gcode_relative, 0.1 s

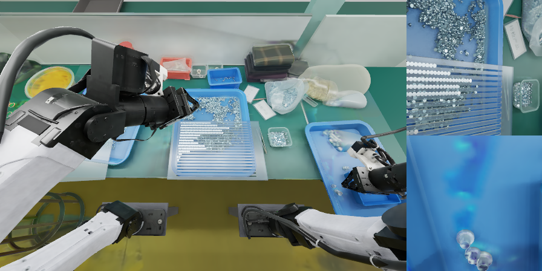R 112 -456 62, -2 1 -100, -7 -100 -1, 21. L 278 52 225, 48 -55 -68, 3 -77 64, 62. Camera 52 2 559, 41 1 -91, 1 -100 0

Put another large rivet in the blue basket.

T1 G91 G1 X0.0 Y0.0 Z0.0 A0.0 B0.0 C0.0 S22.1
T2 G91 G1 X0.0 Y0.0 Z0.0 A0.0 B0.0 C0.0 S61.9
